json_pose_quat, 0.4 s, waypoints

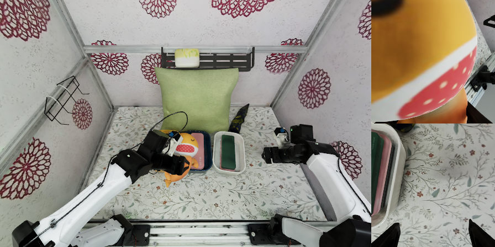R 281 -346 152, 41 1 -91, 1 -100 -1, 85. L 222 72 207, 27 -62 -73, -50 -74 45, 62. Camera -57 58 793, 64 0 -77, -1 -100 0
{"right": {"position": [0.281, -0.346, 0.152], "rotation": [0.005, -0.977, -0.005, -0.211], "gripper": 0.085}, "left": {"position": [0.222, 0.072, 0.207], "rotation": [0.294, 0.908, -0.205, 0.217], "gripper": 0.062}}

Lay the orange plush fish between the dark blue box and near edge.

{"right": {"rotation": [0.005, -0.977, -0.005, -0.212], "gripper": 0.086}, "left": {"position": [0.119, 0.005, 0.166], "rotation": [0.343, 0.828, -0.427, 0.118], "gripper": 0.031}}
